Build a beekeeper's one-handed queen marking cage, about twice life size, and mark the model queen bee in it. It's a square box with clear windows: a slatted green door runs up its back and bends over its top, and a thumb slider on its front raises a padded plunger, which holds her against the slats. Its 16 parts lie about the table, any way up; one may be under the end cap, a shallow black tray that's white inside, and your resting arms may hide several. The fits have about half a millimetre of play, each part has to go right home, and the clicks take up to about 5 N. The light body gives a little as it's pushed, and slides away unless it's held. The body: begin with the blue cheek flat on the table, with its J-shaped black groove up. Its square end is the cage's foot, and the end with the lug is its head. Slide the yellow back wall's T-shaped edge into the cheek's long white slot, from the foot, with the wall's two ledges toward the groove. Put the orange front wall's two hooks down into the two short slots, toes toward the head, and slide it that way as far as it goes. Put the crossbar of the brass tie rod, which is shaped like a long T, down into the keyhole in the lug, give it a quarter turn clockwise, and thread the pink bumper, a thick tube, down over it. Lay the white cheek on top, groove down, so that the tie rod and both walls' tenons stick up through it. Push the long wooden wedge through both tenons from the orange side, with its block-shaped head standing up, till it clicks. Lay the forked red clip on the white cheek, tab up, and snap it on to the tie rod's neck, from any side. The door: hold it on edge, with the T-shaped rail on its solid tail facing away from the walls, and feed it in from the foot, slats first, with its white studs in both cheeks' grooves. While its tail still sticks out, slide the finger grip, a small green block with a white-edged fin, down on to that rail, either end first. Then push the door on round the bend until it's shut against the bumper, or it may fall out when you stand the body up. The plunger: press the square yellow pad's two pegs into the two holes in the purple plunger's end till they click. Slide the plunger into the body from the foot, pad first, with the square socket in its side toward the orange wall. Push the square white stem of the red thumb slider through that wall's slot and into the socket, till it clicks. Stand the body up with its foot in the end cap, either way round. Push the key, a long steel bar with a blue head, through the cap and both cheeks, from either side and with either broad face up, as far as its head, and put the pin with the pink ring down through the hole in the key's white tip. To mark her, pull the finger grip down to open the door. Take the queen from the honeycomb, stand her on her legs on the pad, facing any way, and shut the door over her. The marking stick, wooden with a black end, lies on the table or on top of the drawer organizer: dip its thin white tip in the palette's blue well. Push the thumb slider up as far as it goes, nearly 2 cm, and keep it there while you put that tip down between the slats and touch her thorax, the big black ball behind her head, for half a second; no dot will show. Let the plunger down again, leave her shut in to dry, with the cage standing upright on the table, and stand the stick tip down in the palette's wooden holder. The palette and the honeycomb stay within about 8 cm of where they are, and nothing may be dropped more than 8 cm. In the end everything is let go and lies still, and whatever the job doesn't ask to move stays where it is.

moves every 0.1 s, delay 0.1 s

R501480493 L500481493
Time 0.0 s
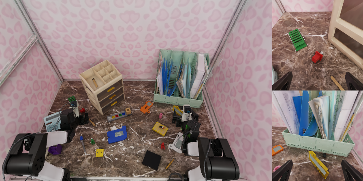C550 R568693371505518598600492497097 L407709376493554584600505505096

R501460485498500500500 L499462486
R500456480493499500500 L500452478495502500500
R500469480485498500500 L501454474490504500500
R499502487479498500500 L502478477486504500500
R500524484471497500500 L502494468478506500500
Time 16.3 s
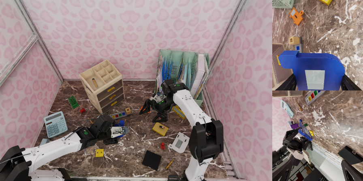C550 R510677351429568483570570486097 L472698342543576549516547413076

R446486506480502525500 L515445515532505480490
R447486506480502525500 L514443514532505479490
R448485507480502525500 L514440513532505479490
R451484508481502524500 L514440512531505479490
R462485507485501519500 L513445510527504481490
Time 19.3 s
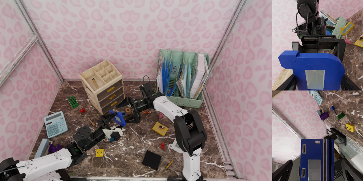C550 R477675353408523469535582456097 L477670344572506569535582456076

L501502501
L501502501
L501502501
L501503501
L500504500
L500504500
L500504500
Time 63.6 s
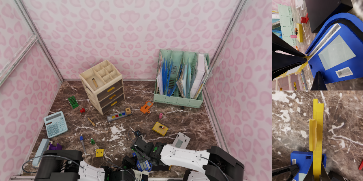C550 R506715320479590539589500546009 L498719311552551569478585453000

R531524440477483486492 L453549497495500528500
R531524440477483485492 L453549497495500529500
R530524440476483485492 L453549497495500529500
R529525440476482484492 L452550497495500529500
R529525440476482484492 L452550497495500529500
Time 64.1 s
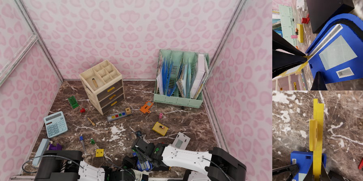C550 R506715319478589540589501545009 L499719311552551569479586453000

R529525440476482484492 L452550497495500529500
R529525440476482484492 L452550497495500529500
R529525440475483484492 L452550497495500529500
R529525441475483484492 L452550497495500529500
R529525440475483484492 L452550497495500529500
R526524448476485485492 L452550497495500529500
R523524456476488486492 L452550497495500529500
R520524463476491487492 L452550497495500529500
R516523469477493488492 L452550497495500529500
R512519475479495489492 L455546498496500527500
R510516481482498491492 L455544497496500526500
R511514480484498492492 L456542497496500526500
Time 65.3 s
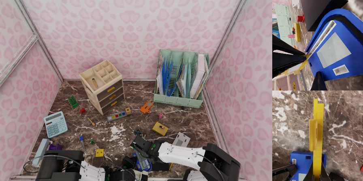C550 R506718320482593533589501545009 L497721311550553568476584452000

R508510485488499494492 L459539498497500524500
R505506489490499496492 L462537498497501523500
R503504492491499496492 L463536497497501522500
R502503492492499497492 L465535497497501522500
R501502494494499498492 L471529498497501518500
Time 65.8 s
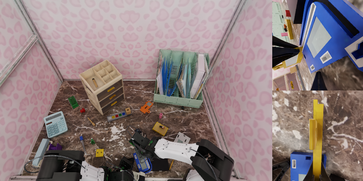C550 R507720321486595527591502541009 L493725311546558567469581451000

R499501497495500499492 L476523499498500515500
R498501499496501499492 L476523499498500515500
R497500502497501499492 L476523499498500515500
R495499504498502500492 L476523499498500515500
R495500504 L476523499498500515500
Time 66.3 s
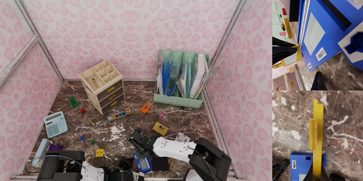C550 R507721321488596525592501540009 L492726311545558568468581451000

R494500502 L476523499498500515500
R495500502 L476523499498500515500
R495500501 L476523499498500515500
R495500501 L476523499498500515500
R495500501 L476523499498500515500
R495500502 L476523499498500515500
R495500502 L476523499498500515500
R495500502 L476523499498500515500
R495500502 L484513500499500510500
R495500502 L492504502500499505500
R495500502 L500494503501499501500
R495500502 L507485504503498496500
R495500502 L506476503503498494500
R495500502 L505469502504498493500
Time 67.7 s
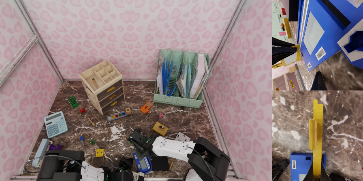C550 R507721321489596524592501539009 L492726311545559568467581451000

R493494504499500503492 L495461499504497494500
R492488506500501504492 L486456497504496496500
R490483508502501505492 L488465498504496497500
R488477510503501505492 L494476501504497497500
R479477513504496506492 L499488503504497498500
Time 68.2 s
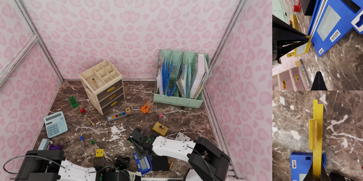C550 R507720321489597523592501539009 L487717310544558568468581451000

R471477516505490506492 L502488503503497496500
R464480518505484506492 L506485503503497494500
R459484519504479506492 L508484503503497493500
R457486518504476506492 L508485503503498493500
R455485518504475507492 L509486502502499494500
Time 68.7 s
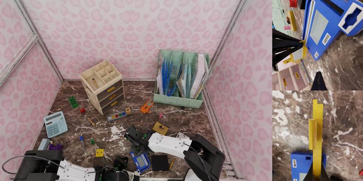C550 R501718324488597522586499551009 L485717310541558570466581452000

R454484519504475507492 L509487501502499494500
R455484519504476508492 L508490500501500495500
R462484516504481508492 L506494500500500497500
R468486512504483507492 L503498500
R470487510503484506492
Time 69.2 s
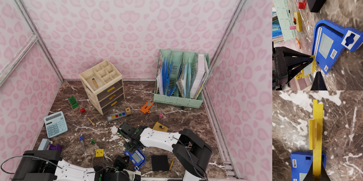C550 R491718327483597517570499572009 L487714310543555571471584453000

R470488510503485506492
R472488509503487506492
R475489507502488506492
R476490506501488506492
R476490506501488505492
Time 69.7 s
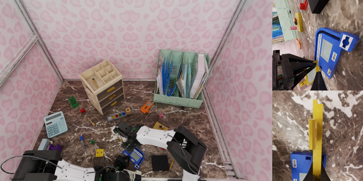C550 R487719328482597514558499581009 L488713310544555571471584453000

R476490506501488505492
R478489506502490505492
R481489506502493506492
R483489505502495506492
R484489505501497506492
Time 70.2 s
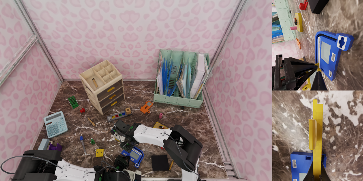C550 R485720329482598512550499586009 L488713310544555571472584453000

R484489505501497506492
R484489505501498506492
R486490505501498506492
R489492504502499505492
R493495503501499503492
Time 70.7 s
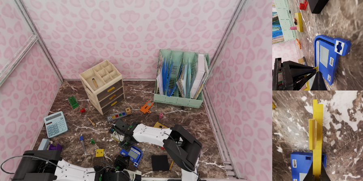C550 R482718329479597511548500588009 L488714310544555571471584453000

R496497502
R497497502
R499498501
R499499501
hold
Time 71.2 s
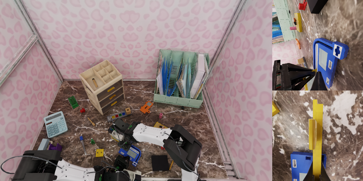C550 R480717330477597512547501588009 L488714310544555571471583453000

R500504501500502500492
R501509502498504500492
R501511501498504500492 L504507505
R502512500498503499492 L508513510500499500500
R503510498498502499492 L512518512
R504507498 L515517513
R504507498498502499492 L514513509501500496500
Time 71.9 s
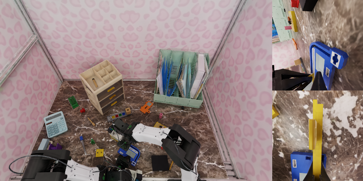C550 R479719330475596512548501588009 L489719312541557571469582452000

R505507497498502498492 L512511506502501496500
R505507497498502498492 L503512501500502499500
R505505498 L495515499499502504500
R504504498 L492514498498502506500
R504503498 L487519497497502509500
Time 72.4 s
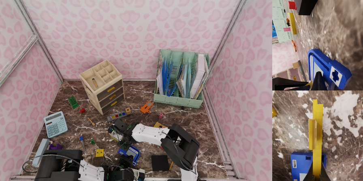C550 R479720330476596512549502587009 L492723314542555572472583453000

R503503498 L483523496496503511500
R503502498 L481525496496503512500
R503502498 L481525496496503512500
R503502498 L479527495496503514500
R503501498 L476530494495503515500
R503501498 L475532494495503516500
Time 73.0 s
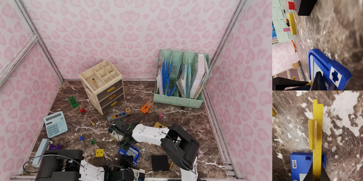C550 R480720330476596512550502587009 L492723314543555572472583453000

R502501498 L473533493494504517500
R502500498 L472535493494504518500
L471535493494504518500
L471535493494504518500
L471535493494504518500
L471535493494504518500
L471535493494504518500
L471535493494504518500
L471535493493504518500
L471535493493503518500
L471535493493503518500
R499500502501501500492 L471535493493503518500
R498501505502503501492 L471535493494503518500
R497503508503504501492 L470535493494503518500
R496503511505505501492 L470535493494503518500
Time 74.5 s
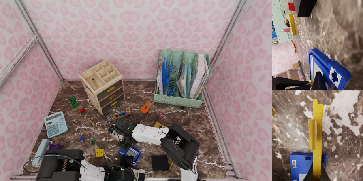C550 R480720330477597511550502587009 L492723314543555572471583453000

R500505508504504500492 L470535493494503518500
R505507505502503498492 L470535493494503518500
R508508502501503497492 L470535493494503518500
R512510499500503495492 L470535493494503518500
R515510496501502496492 L470535493494503518500
R519510494501502496492 L470535493494503518500
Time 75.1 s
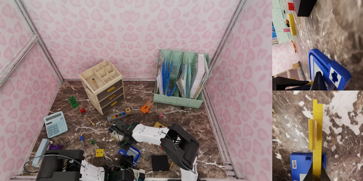C550 R480721330477597512552502586009 L492723314543555572471583453000

R523510492500502495492 L470535493494503518500
R522510492500502495492 L470535493494503518500
R518510494500502495492 L470535493494503518500
R513507495500501496492 L470535493494503518500
R506504495500500498492 L470535493494503518500
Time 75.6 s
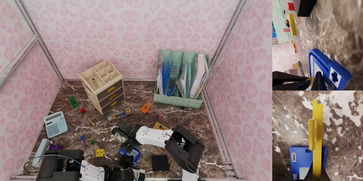C550 R484721328477596512552502586009 L492723314543555572471583453000

R503502496 L470535493494503518500
R502499497500500500492 L470535493494503518500
R502499498 L470535493494503518500
R502499498 L470535493494503518500
R502499498 L470535493494503518500
R502499498 L470535493494503518500
R502499498 L470535493494503518500
R502499498 L470535493494503518500
R501499499 L470535493494503518500
R501499499 L470535493494503518500
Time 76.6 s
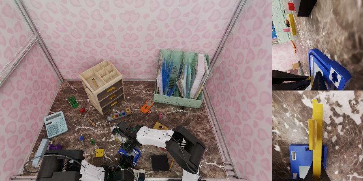C550 R485721327477596512552502585009 L492723314543555572471583453000

L470535493494503518500
L470535493494503518500
R507503500500502497492 L470535493494503518500
R515507500500503494492 L470535493494503518500
R519507498500503495492 L470535493494503518500
R523507495500503495492 L470535493494503518500
R525507492500502495492 L470535493494503518500
R523507492500502495492 L469535493494503518500
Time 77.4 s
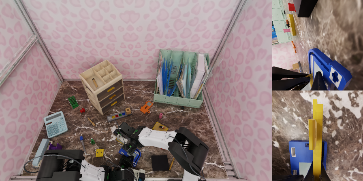C550 R488721326477596513553501584009 L493723314543555571472583453000

R522507492499501495492 L469535493494503519500
R521507493499501495492 L468535494494503519500
R518507495499500495492 L468535494494503519500
R512505495499499496492 L467535494495503519500
R506504496499498497492 L467535494495502519500
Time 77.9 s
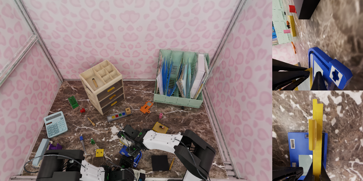C550 R492721323478597514555501584009 L493723313544555571472583452000

R504503497 L467535494495502519500
R502501498499498499492 L467535495495502519500
R499499498499498501492 L467535495495502519500
R499500498 L467535494495502519500
R499500498 L467535494495502519500
R499500498 L467535494495502519500
R499500498 L467535495495502519500
R498500498 L467535494495502519500
R498500498 L467535494495502519500
R498500498 L467535494495502519500
R498500499 L467535494495502519500
R498500499 L467535494495502519500
R498500498 L467535494495502519500
R498500499 L467535495495502519500
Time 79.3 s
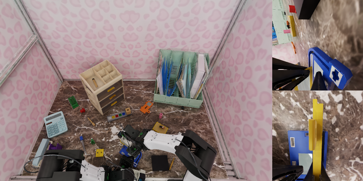C550 R493721323477597513554501584009 L493723313544555571472583452000

R503502500500500499492 L467535494495502519500
R508504501500502497492 L467535494495502519500
R512506502501504495492 L467535494495502519500
R517508503501505494492 L467535495495502519500
R521508500501505494492 L467535495495502519500
R525508497501505494492 L467535494495502519500
